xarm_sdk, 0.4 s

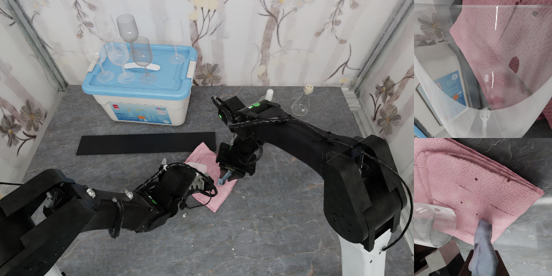R 325 -45 66, -13 29 -95, -24 -94 -26, 21. L 360 109 38, 83 4 -55, -55 9 -83, 6. Camera -6 -2 712, 58 2 -81, 2 -100 -1
right.set_servo_cartesian([324.5, -45.2, 66.0, -164.9, 10.7, -11.2])
right.set_gripper_position(190)
left.set_servo_cartesian([360.2, 108.9, 37.7, -123.6, 5.7, -90.7])
left.set_gripper_position(58)

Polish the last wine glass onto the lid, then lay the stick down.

right.set_servo_cartesian([315.9, -50.4, 53.1, -167.7, 12.2, -11.8])
right.set_gripper_position(0)
left.set_servo_cartesian([370.5, 113.6, 16.7, -126.5, 8.4, -90.0])
left.set_gripper_position(0)
